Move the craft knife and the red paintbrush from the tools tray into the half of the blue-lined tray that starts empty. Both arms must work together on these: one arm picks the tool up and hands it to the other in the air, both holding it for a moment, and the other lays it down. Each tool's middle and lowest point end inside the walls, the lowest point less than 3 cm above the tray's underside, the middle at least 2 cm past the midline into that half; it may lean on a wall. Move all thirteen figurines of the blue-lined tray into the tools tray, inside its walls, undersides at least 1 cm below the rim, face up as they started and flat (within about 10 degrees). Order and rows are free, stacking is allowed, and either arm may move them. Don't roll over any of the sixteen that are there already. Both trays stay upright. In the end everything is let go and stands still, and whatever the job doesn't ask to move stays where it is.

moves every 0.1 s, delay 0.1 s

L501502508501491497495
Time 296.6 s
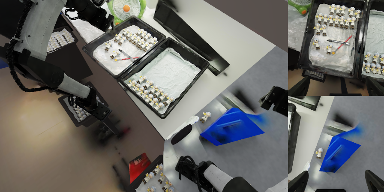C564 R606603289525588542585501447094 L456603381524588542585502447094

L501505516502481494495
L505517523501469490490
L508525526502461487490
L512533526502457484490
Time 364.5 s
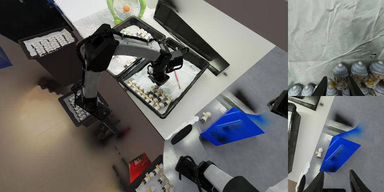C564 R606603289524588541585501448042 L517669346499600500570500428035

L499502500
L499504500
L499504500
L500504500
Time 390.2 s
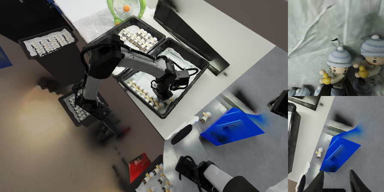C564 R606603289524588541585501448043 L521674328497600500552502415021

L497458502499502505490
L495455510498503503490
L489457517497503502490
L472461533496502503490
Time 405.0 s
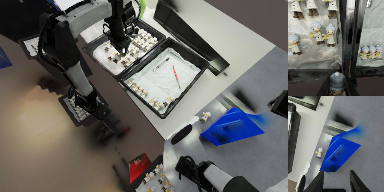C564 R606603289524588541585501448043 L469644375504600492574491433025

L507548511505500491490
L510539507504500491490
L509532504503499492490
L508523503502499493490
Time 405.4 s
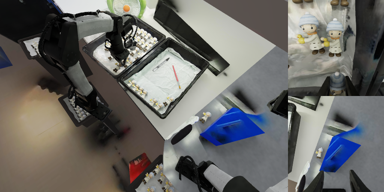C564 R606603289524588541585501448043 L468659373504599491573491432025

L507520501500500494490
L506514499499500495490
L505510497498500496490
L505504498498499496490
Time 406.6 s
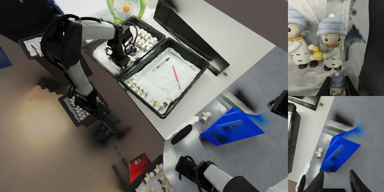C564 R606603289524588541585501448043 L468668371507599489573487433025

L501497502
L501498502
L501498502
L501498502
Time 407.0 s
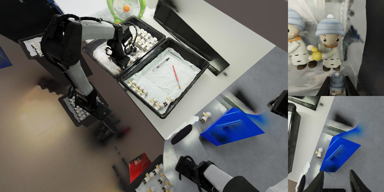C564 R606603289524588541585501448043 L468668371508599489573486433025

L501498502
L500498502
hold
hold
hold
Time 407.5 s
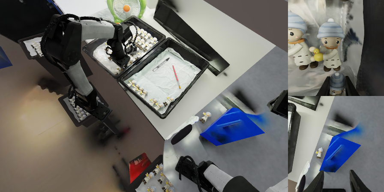C564 R606603289524588541585501448043 L469667372509599490572486432025

hold
L499500499500499501514
L499500499500499501506
L499500499500500501505
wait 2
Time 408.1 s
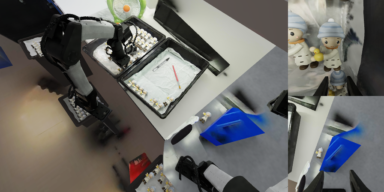C564 R606603289524588541585501448043 L469667372509599490572486432031

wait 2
L494491493497500502500
L488482486493500504500
L487464487493500505500
L486449489494499504500
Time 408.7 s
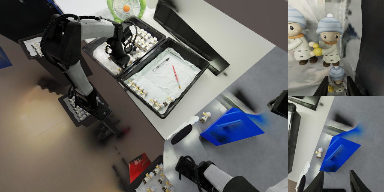C564 R606603289524588541585501448043 L468663371507599486573485433031

L493443494499497502500
L498444494502495501500
L516459482504494502508
L532472471506492502508
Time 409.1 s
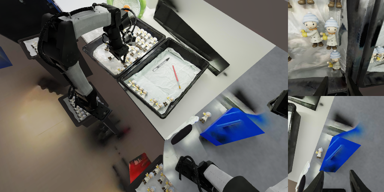C564 R606603289524588541585501448043 L469647373508599489575487435034

L548491455506495502505
L554501451507495501500
L554511451507495500500
L554520453508495500500
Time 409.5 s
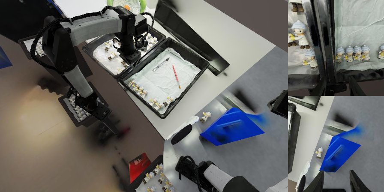C564 R606603289524588541585501448043 L488645355505600492571491430038

L552527453507495500500
L553533454506496502500
L551536456505497502500
L550534457505498502500
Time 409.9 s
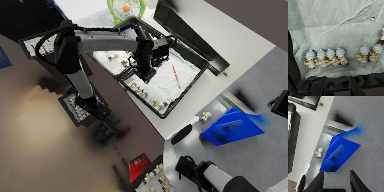C564 R606603289524588541585501448043 L501652338501600495568496427038

L549527467506499497500
L547522474506500495500
L532523487504500495500
L521524497503499495500
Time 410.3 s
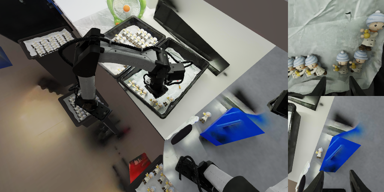C564 R606603289524588541585501448043 L514662325497600497565500424038

L508521502503499497500
L500520502503499500500
L497517503503499501500
L499514503
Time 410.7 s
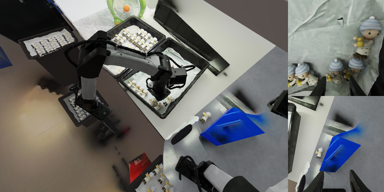C564 R606603289524588541585501448043 L516666324498600498564499423038

L500511503
L500510503
L499510503
L499510503
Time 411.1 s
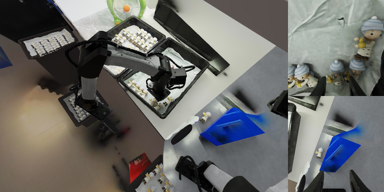C564 R606603289524588541585501448043 L516667325499600498564499423038

L499508502
L501505501
hold
hold
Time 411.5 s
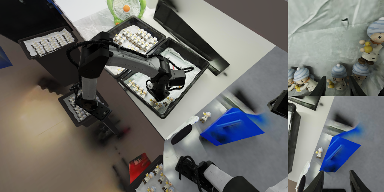C564 R606603289524588541585501448043 L516669325498600500565501424038

hold
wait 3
L499503500
L500506499499500499500
L501508499
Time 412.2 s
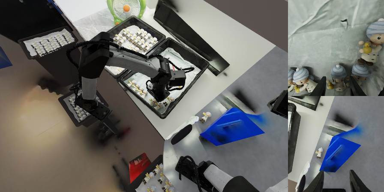C564 R606603289524588541585501448043 L516670325498600500565501424038

L502509499
L502508499
L500509499499500500500
L500506499
